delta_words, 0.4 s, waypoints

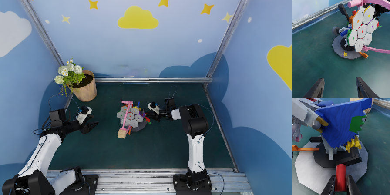R 12 836 532, -93 35 14, 17 3 99, 16. L -296 700 408, 65 47 59, 68 0 -74, 54. Camera 889, 0 77 63, 100 0 0

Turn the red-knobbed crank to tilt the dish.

R left 2 down 16 away 13 tipaway 1 ccw 1 close 16 L right 1 down 1 tipaway 0 close 1
